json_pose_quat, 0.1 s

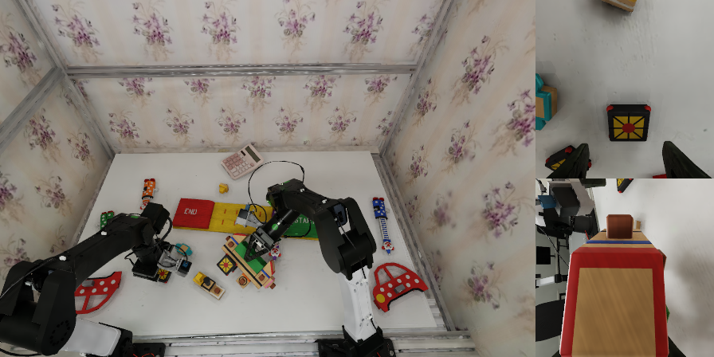R 240 -23 97, -53 67 -52, 52 -23 -82, 52. L 226 252 47, 0 1 -100, -97 26 0, 65. Camera -126 -59 878, 65 -2 -76, -2 -100 1
{"right": {"position": [0.240, -0.023, 0.097], "rotation": [0.478, -0.779, -0.393, 0.099], "gripper": 0.052}, "left": {"position": [0.226, 0.252, 0.047], "rotation": [0.002, -0.610, 0.793, 0.002], "gripper": 0.065}}

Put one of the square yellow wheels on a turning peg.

{"right": {"position": [0.239, -0.023, 0.097], "rotation": [0.479, -0.780, -0.390, 0.103], "gripper": 0.011}, "left": {"position": [0.223, 0.253, 0.049], "rotation": [-0.001, -0.609, 0.793, 0.005], "gripper": 0.066}}
